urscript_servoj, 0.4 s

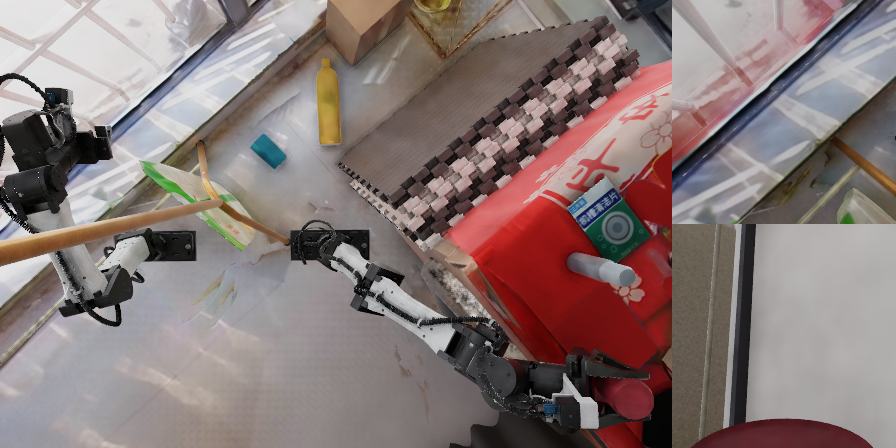R joints -117 109 149 -1 -25 18, -130 -638 146, 6 -81 59, -100 -5 3, 52. L joints 14 76 98 -84 7 12, 271 274 -267, 48 -1 -88, 0 -100 1, 93. Camera 158 -199 852, -7 -3 -100, 0 -100 3
servoj([-2.0466, 1.8962, 2.6086, -0.0139, -0.4313, 0.3057]) # right
rq_move(113) # right
servoj([0.2392, 1.3285, 1.7090, -1.4691, 0.1246, 0.2039]) # left
rq_move(2) # left

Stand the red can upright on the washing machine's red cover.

servoj([-2.0418, 1.9066, 2.6206, -0.0367, -0.3954, 0.3035]) # right
rq_move(224) # right
rq_move(0) # left
